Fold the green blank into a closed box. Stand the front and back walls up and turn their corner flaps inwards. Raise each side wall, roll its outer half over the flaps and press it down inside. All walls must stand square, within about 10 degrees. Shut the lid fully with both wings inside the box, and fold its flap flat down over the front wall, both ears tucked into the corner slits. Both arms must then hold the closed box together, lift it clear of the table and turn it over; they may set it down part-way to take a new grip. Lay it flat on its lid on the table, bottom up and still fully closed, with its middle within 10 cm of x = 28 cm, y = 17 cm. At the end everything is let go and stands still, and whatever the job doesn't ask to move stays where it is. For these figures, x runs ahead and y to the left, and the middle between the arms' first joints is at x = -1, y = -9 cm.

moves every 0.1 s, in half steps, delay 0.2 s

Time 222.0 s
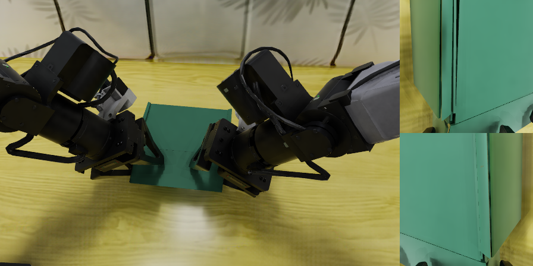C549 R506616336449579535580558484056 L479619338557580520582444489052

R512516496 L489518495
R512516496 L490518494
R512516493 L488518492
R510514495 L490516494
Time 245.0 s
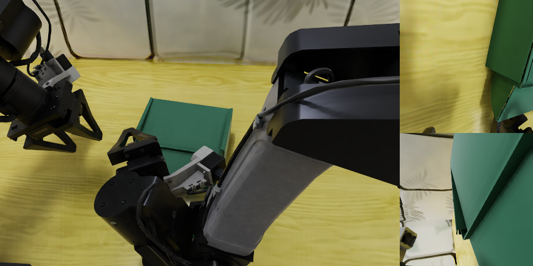C549 R479613339473520594515597483090 L454613343550586512586450495052

L510448521521500482500
L513448528521500482500
L515448529521500482500
L514448530522500484500
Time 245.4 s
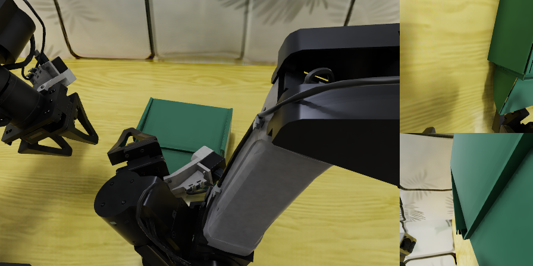C549 R479613339473520594515598483090 L453613342550586512586450495052

L515448531522500484500
L515452529521502485500
L513464525516502489500
L509472523513502491500
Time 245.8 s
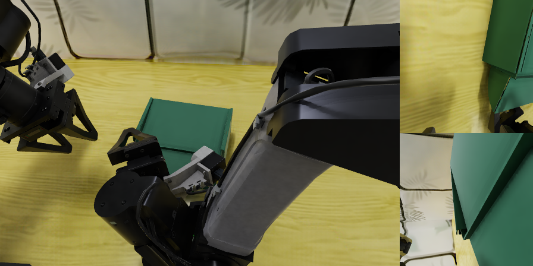C549 R479613339473520594515598483090 L454609342554583515584446493052

L508480522510500495500
L505484518509500497500
L503492514507500500500
L500496507
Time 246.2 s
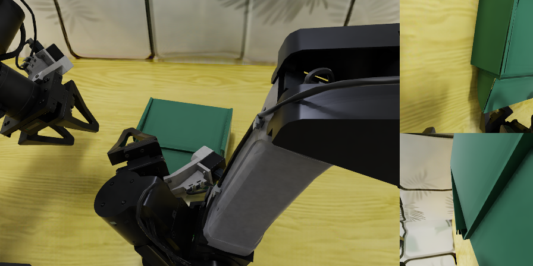C549 R479613339473520594515598483090 L455607344557581518582444491052

L500498504
hold
hold
hold
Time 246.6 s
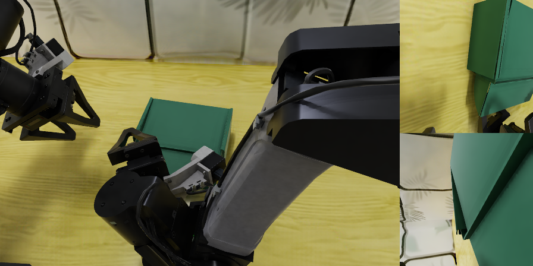C549 R479613339473520594515597483090 L455606345557580519582444490052

R500494500
R500486500
R500482500
R500478500
R498474499
R499470497
R499464497
R500460500
R500456500
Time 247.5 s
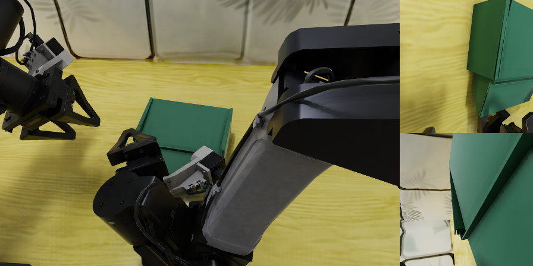C549 R479613339474521594516597483090 L455606345557580519582444490052

R500456500
R501458498
R501458498
R500462500
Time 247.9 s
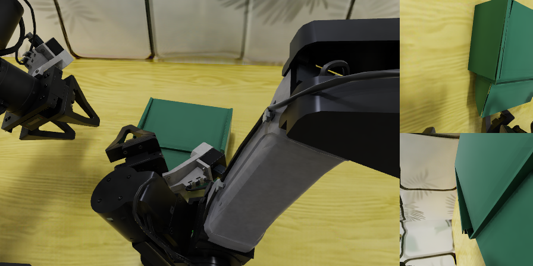C549 R479611339473521594516597483090 L455606346556580519583445490052

R502464501
R502468501
R502468501
R503468499
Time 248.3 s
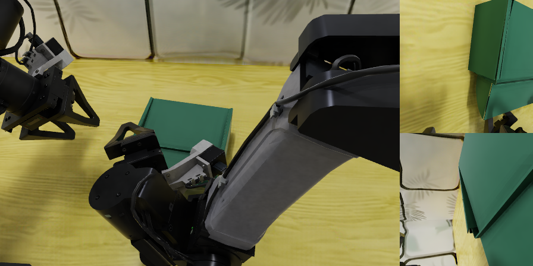C549 R479610339474521594517597483090 L455606346556580519583445490052

R502468501
R502472501
R502486501
hold
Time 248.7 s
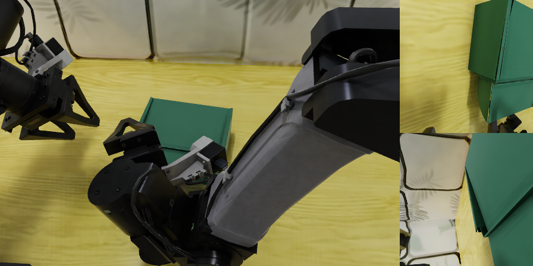C549 R479606339473520594514598483090 L455606346556580519583445490052

hold
hold
hold
hold
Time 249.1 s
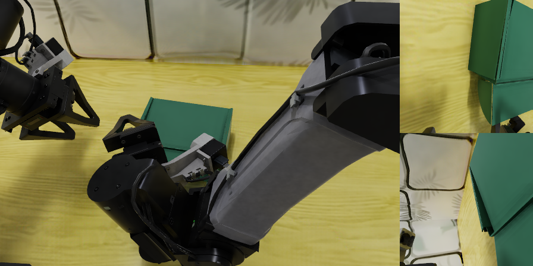C549 R479606339473521594515597483090 L455606346556580519583445490052

R503506499
R504510500
R511510509
R515512517
R513506513
R512504510
R509502504
R507498500
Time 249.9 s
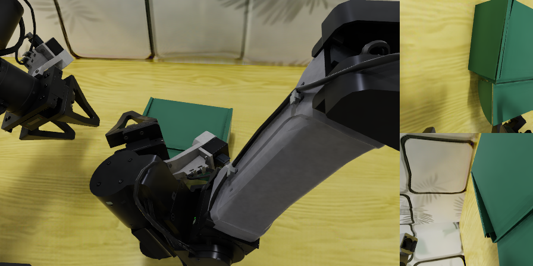C549 R480605341475520595513598483090 L455606346556580519583445490052

R507494500
R507494500500496496500
R509496501499496494500
R509498501498496492500
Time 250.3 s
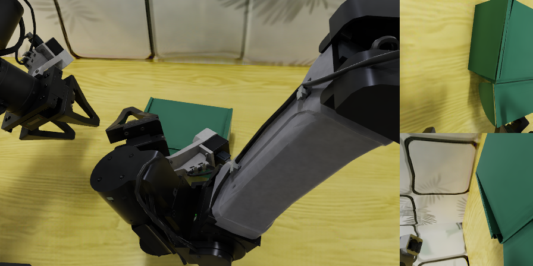C549 R480603341474519595511598484090 L455606346556580519583445490052

R509498501498496492500
R507498500498496492500
R506504502498496492500
R504508500500496493500
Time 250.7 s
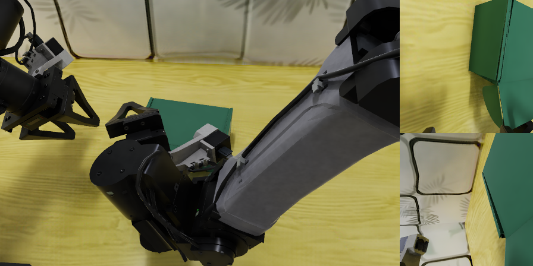C549 R480601341474519595511598483090 L455606346556580519583445490052

R504508500499496494500
R503508502499496494500
R503508502499496494500
R504508500499496494500
R504508500499496494500
R503508499499496494500
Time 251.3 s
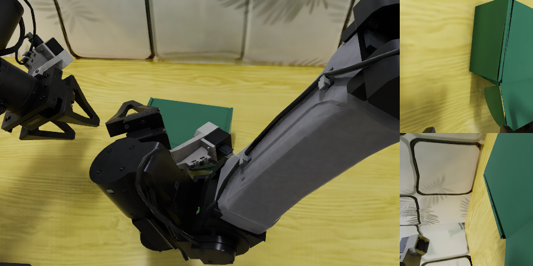C549 R480601341474519595512598483090 L455606346556580519583445490052

R503508499
R501506498
R501504498
hold
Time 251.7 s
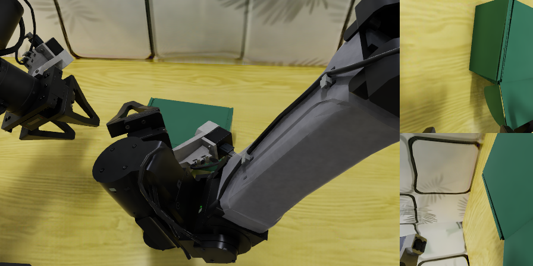C549 R481601341473520594514598483090 L455606346556580519583445490052

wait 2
R501510498501502498500
R499518497500502496500
R496524495503504492500
R491528492504506491500
R488534492503508488500
R484536495503510488500
R480526494504508491500
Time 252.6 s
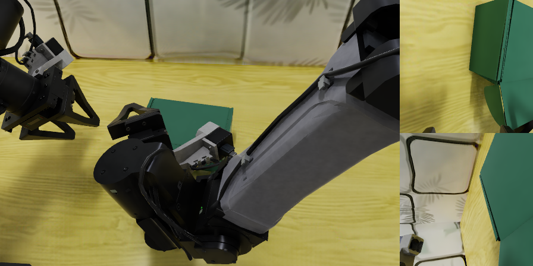C549 R481603341475521594517597483090 L455606346556580519583445490052

R482520495503506495500
R483518496503506495500
R483516496502506497500
R482516498502506497500
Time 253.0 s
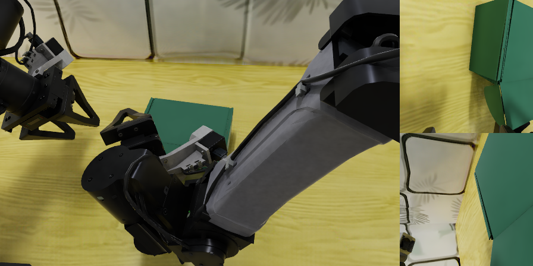C549 R479604341476521595519597483090 L455606346556580519583445490052

R483516496502506497500
R483520496502504497500
R483520496502504497500
R481520497502504497500
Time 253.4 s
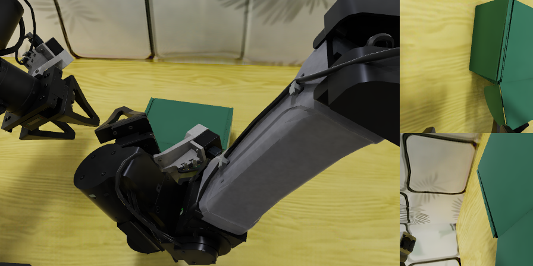C549 R477604341477521595519597484090 L455606346556580519583445490052

R478518498502504497500
R505516496504506493500
R528518494505508489500
R533520493505508489500
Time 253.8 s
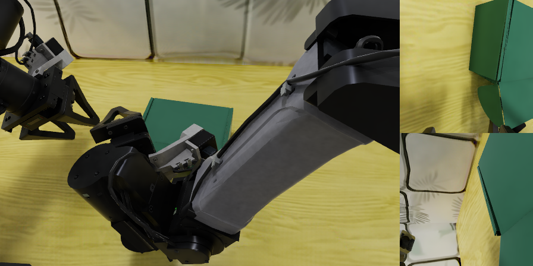C549 R476604342477521595519597484090 L455606346556580519583445490052

R538514496505508484500
R536502499507510485500
R535494501508510484500
R531492503509512487500
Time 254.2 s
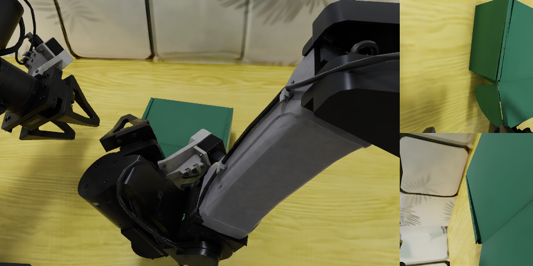C549 R481608341479522595527595484090 L455606346556580519583445490052

R529492502507510485500
R525496502508510488500
R524496503506508490500
R522496507506508490500
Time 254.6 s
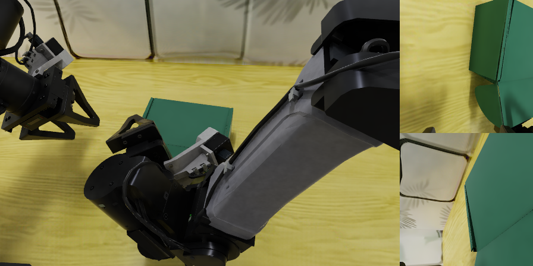C549 R484607341482521596532593485090 L455606346556580519583445490052

R520494510505510492500
R520492513507510493500
R519492512506510494500
R516492508505508496500
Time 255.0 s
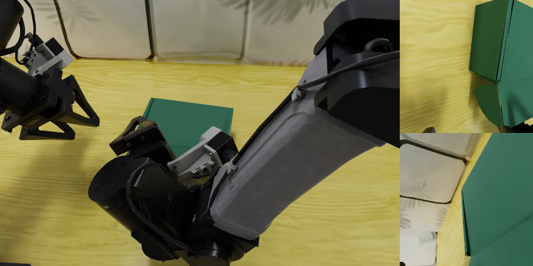C549 R485608342483521596536592486090 L455606346556580519583445490052

R513492506506508499500
R511492505506508499500
R511492505504508500500
R511492505504508500500
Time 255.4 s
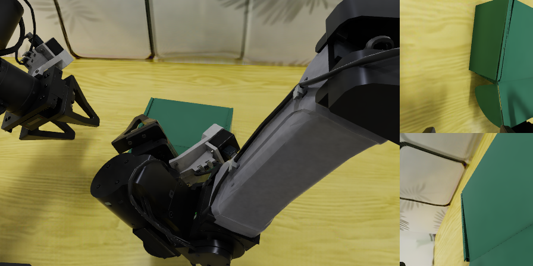C549 R486607342484521596538592486090 L455606346556580519583445490052

R509494504504508500500
R505496503503506502500
R503498502
hold
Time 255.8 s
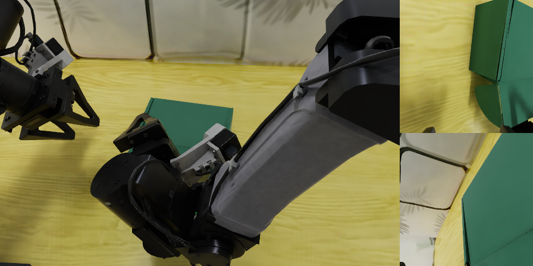C549 R487607342487519597538592487090 L455606346556580519583445490052

hold
hold
R496500500
hold
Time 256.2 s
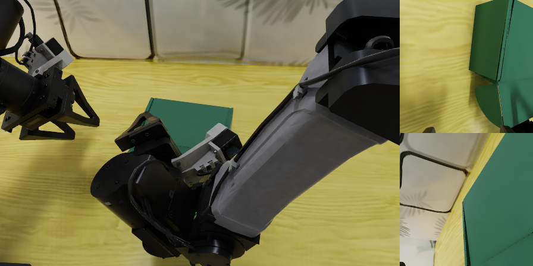C549 R487606342488519597537592487090 L455606346556580519583445490052

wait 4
R498502503
R498502506
R498502506
R500504507
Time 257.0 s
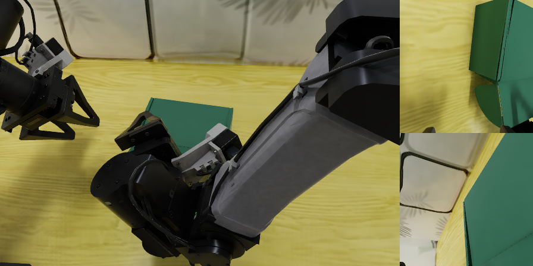C549 R487606343488519598536592487090 L455606346556580519583445490052

R498504506
R497504508
R498506506499496494500
R496508502499496494500
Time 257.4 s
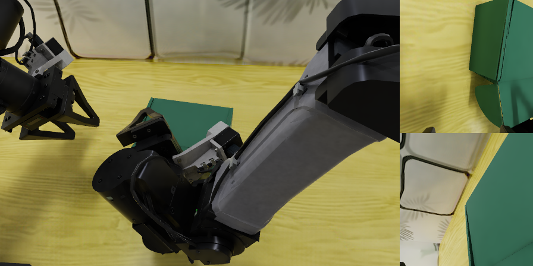C549 R488606344489518598534593487090 L455606346556580519583445490052

R496508500497494493500
R496510500497494493500
R496510500497494493500
R496508500497494493500
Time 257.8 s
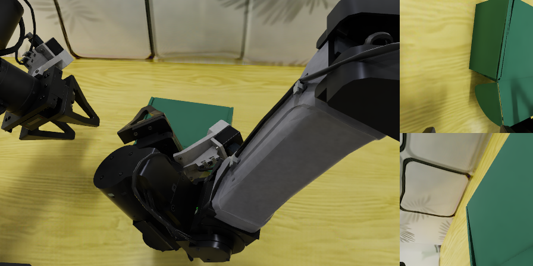C549 R488605344489518598534593487090 L455606346556580519583445490052

R497508498499496494500
R498506499
R501506498
R501506498
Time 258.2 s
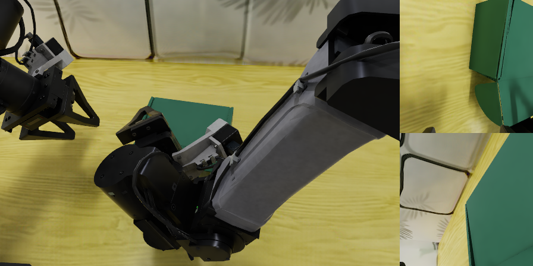C549 R487606344488519597536592487090 L455606346556580519583445490052

R501504498
R503504499
R503504499
R501504498
R503504499
R503504499
R501504498
hold
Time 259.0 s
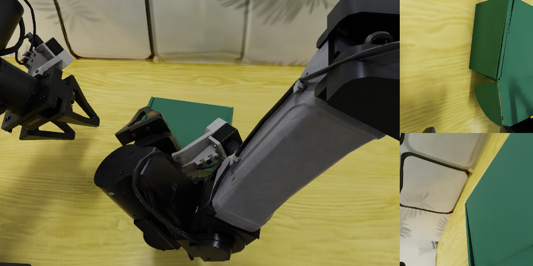C549 R487606344487519597537592487090 L455606346556580519583445490052

hold
hold
hold
hold
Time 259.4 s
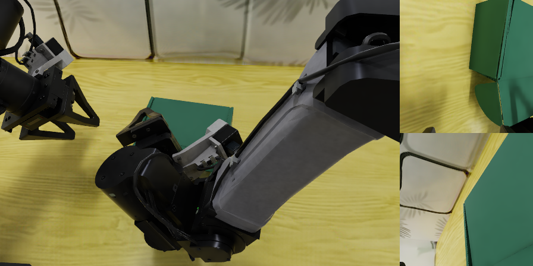C549 R487607344487519597537592487090 L454606346556581520583445491052

R488500485 L487500501
R478500472 L475498505
R463500476 L465498506
R448494481 L465494506
R445492493 L480496501499506497500
R448494495 L493500496498508496500
R463496495 L503504492498508496500
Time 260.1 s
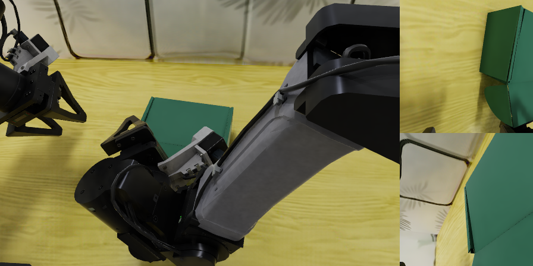C549 R479607342486519597536592487090 L448605348555581522584446492052

R477496495 L504502493498506496500
R488494497 L505502496496504495500
R488494500 L505502496496504495500
R486492500 L504502498
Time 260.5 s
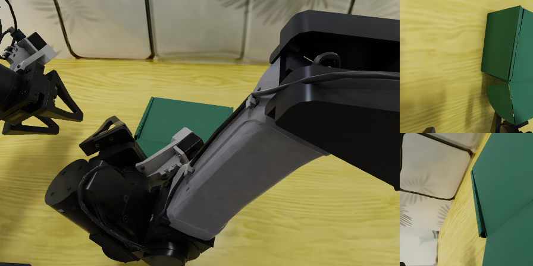C549 R475608342486520597537592486090 L448605347556580521583445490052

R484492499
R484490499
R484490499
R489490498
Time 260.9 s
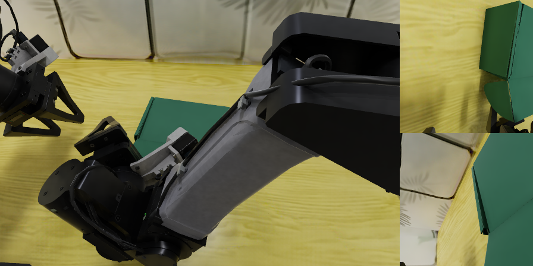C549 R473608342486520597537592486090 L449606347557580519582444489052

R494490498
R527492496
R556492494
R555492492
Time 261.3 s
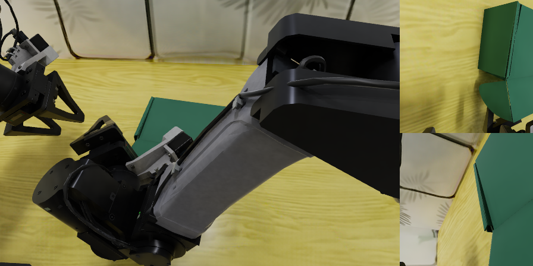C549 R474610342487520597539591486090 L449605347557580519582444489052

R561470494503504507500
R557448496504504517500
R562448497505504518500
R554454497504504517500
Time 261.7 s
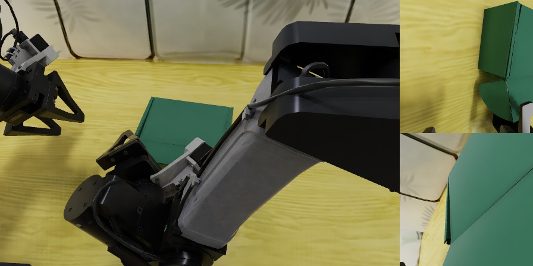C549 R485613340488522597543589485090 L449605347557580519582444489052

R544460498505502515500
R539462499504502512500
R532462502504502512500
R518464505504504512500
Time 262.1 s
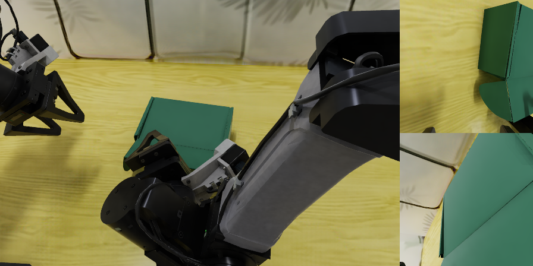C549 R493612338487521597542590486090 L449605347557580519582444489052

R514464504504504512500
R512466503502504511500
R517468504503504509500
R515468503503504509500
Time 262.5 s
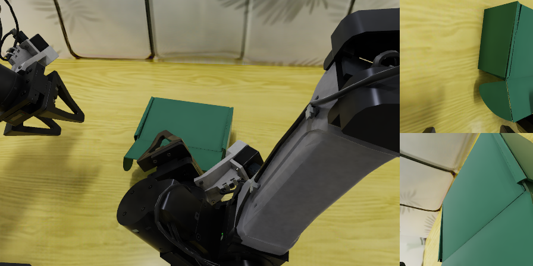C549 R495611338487521597541590486090 L449605347557580519582444489052

R517470504503504509500
R517468504503504509500
R517466504503504509500
R515466503502504511500
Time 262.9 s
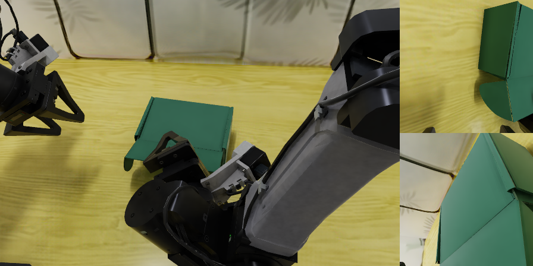C549 R498611337487521597541590486090 L449605347557580519582444489052

R512468503503504509500
R508470505503504509500
R507472504503504509500
R504472505503504509500
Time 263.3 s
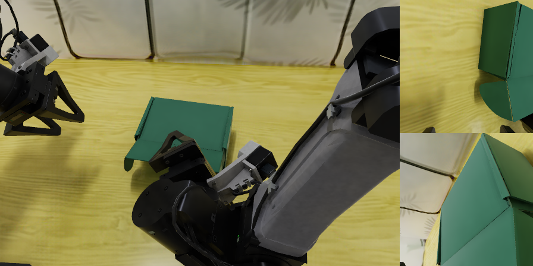C549 R499611337487521597541590486090 L449605347557580519582444489052

R504472505502504508500
R504472505502504508500
R504476505503504507500
R505488503
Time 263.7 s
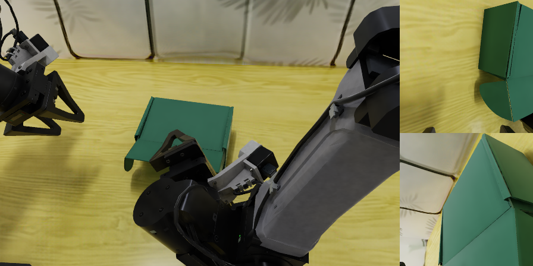C549 R499609337487520597538591486090 L449605347557580519582444489052

R506498502
R506500502
R504500500
hold
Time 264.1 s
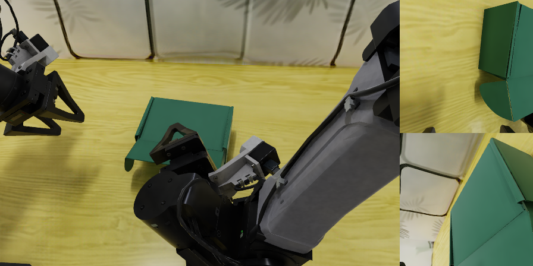C549 R499607338487519597537592487090 L449605347557580519582444489052

hold
hold
hold
hold
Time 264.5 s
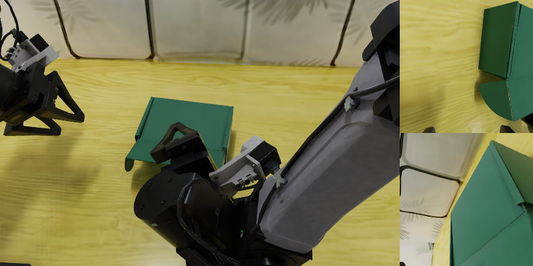C549 R499607338488519597537592487090 L449605347557580519582444489052

hold
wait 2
R503500499
R504500500
R506500499
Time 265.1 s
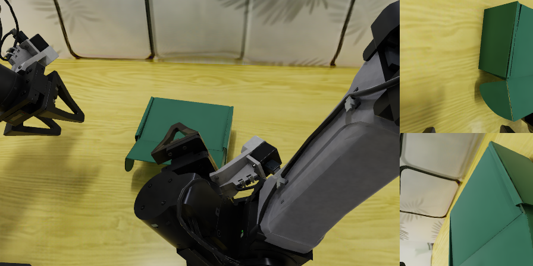C549 R500607338488519597537592487090 L449605347557580519582444489052

R506500499
hold
hold
R483498486496494500500
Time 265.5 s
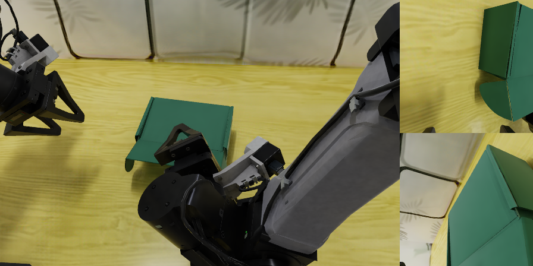C549 R501608337488519597538592486090 L449605347557580519582444489052

R468498472492490497500
R463498455485480493500
R460496441480474490500
R476500434475468487500
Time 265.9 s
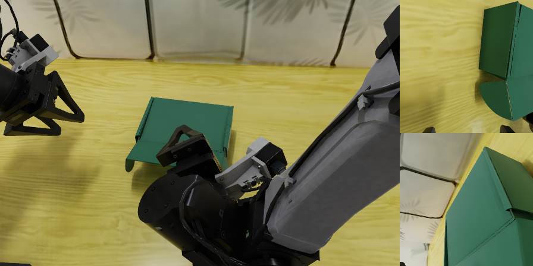C549 R500607335486522596540590485090 L449605347557580519582444489052

R490504434473466483500
R511510438472466480500
R533518441472466477500
R544528457471464474491
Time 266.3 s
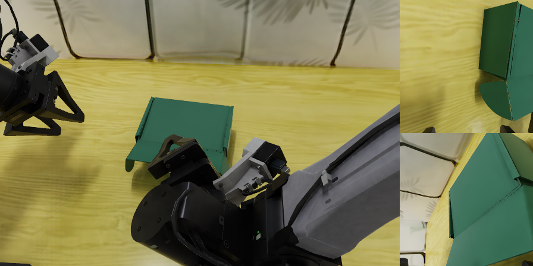C549 R500603327474532591545587482090 L449605347557580519582444489052

R540530471470464473491
R534530481471462472489 L519504496504502500500
R530528486472460470493 L539508492507504500500
R519532493473458471493 L555512485510506499505
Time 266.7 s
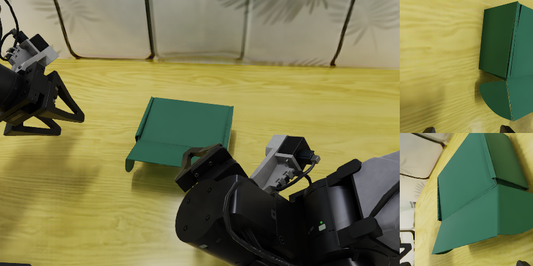C549 R507603324466543584553582479078 L449606347557580519582444490052

R505534496473458471500 L561516487513506499505
R494534498474456474495 L560516491516502498505
R489530498473456475500 L562518497517500496500
R484518499474454481494 L562518497517498496500
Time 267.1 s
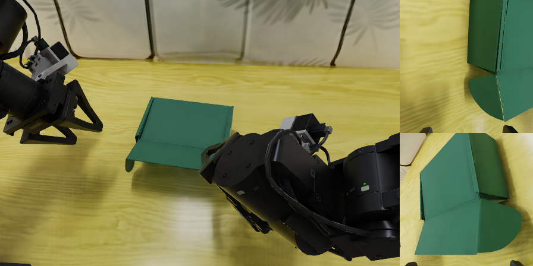C549 R513606328463558572566572476069 L460608342558580516581444484058

R478510500475454484500 L562516500519498496500
R468496494481462493500 L543508506518496495500
R461494498486464496500 L530508512515494495500
R461504506486466496500 L522512514515494495500
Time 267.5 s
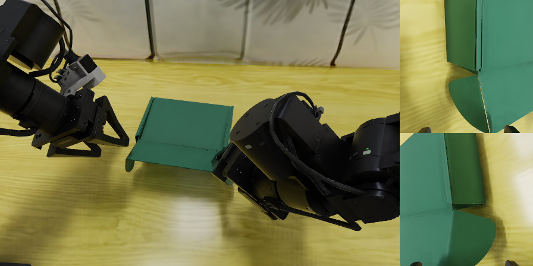C549 R515609331461569561574563476064 L468611339558580516581445479059

R465510518486470496500 L520518510512496496500
R464512519486470496500 L519522503511498498500
R462506511488472500500 L516518505508498498500
R462504504492476502500 L513518506508498498500
